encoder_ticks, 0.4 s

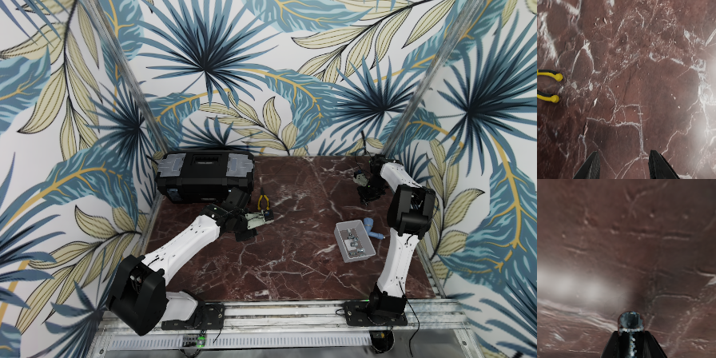R joints -11 131 107 -65 0 -26, 434 -388 34, -1 0 -100, 27 -96 -1, 16. L joints -30 80 56 -40 14 47, 263 105 133, 24 -43 -87, -97 -20 -17, 38. Camera -91 64 896, 61 -2 -79, -2 -100 1
1925,3536,3265,1307,2047,1749,16,1708,2953,2689,1594,2209,2579,38

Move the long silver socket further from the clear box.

1897,3577,3336,1284,2044,1783,0,1708,2953,2689,1594,2209,2579,37
